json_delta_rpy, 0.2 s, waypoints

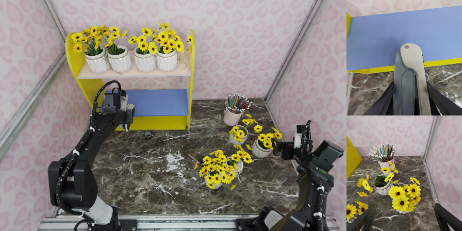R 295 -426 218, 91 4 -42, 3 -100 -2, 94. L 451 278 211, 70 -6 -72, -8 -100 0, 44. Camera -113 44 881, 64 1 -77, 0 -100 -1

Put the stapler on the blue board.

{"right": {"position": {"x": 0.0, "y": 0.2, "z": -0.3}}, "left": {"position": {"x": 45.5, "y": -0.8, "z": 9.3}, "rotation": {"roll": -0.7, "pitch": -4.5, "yaw": 1.2}, "grip": 0.16}}
